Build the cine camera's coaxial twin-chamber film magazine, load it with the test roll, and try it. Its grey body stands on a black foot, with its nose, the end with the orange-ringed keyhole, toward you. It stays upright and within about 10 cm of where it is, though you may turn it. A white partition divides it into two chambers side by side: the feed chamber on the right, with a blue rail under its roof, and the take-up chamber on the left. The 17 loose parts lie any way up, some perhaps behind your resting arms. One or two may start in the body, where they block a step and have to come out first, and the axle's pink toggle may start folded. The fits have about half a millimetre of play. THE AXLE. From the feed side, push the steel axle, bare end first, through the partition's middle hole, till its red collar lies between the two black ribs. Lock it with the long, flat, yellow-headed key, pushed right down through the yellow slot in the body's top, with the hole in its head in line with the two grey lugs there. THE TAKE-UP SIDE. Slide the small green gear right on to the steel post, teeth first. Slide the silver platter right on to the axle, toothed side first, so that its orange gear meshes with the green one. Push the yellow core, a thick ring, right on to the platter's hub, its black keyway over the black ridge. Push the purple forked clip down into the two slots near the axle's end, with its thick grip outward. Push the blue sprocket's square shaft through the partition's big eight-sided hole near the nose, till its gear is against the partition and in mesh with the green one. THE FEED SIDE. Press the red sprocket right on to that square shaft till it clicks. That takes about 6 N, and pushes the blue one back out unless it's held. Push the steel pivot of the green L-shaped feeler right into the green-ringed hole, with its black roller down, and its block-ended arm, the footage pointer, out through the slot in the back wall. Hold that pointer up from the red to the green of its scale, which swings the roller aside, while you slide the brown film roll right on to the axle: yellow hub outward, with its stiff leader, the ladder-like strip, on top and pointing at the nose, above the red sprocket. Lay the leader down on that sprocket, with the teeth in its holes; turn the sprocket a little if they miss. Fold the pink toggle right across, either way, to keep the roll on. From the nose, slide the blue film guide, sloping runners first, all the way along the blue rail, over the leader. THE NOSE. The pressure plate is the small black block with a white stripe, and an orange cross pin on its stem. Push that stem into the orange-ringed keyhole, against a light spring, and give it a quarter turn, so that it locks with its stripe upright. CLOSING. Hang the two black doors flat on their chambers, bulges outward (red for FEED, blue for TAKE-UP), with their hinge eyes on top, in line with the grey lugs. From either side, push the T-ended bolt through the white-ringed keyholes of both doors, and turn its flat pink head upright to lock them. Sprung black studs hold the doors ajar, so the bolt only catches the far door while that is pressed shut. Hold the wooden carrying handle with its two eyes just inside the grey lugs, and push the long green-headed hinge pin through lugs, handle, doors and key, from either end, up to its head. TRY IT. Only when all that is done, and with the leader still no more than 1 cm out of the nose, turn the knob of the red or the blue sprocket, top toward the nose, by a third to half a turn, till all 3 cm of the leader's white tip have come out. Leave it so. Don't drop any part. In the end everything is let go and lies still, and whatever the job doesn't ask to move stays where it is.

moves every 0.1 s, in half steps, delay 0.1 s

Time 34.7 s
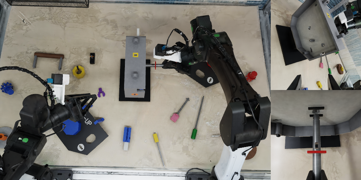C572 R526720340437578504505498600012 L465703305576535554557425467034

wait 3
R499498496
R505498497
R511498499
R517498498
R516498500
R523498500
R527496499
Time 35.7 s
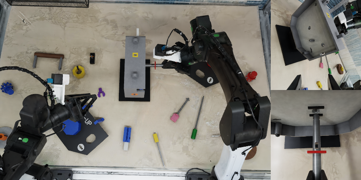C572 R526721340437577504504498600012 L465703305576535554557425467034

R529496500
R527496499
R527496499
R527494499
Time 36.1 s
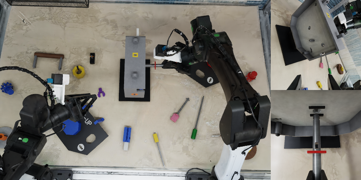C572 R526721340436577504503497600012 L465703305576535554557425467034

R527494499
R527494499
R527496501499506498490
R522496502501506496490
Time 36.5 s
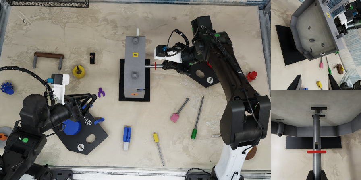C572 R526721339435576502502499600012 L465703305576535554557425467034

R520498503502506494490
R514498502502504494490
R508498500
R506498500
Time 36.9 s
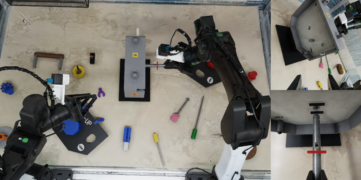C572 R527721339435576503504499600012 L465703305576535554557425467034

R506498500
R506498500
R504496499
R502496499
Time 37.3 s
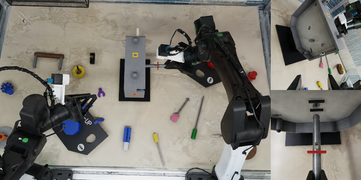C572 R528721339437577504504499600012 L465703305576535554557425467034

R500494500
hold
hold
hold
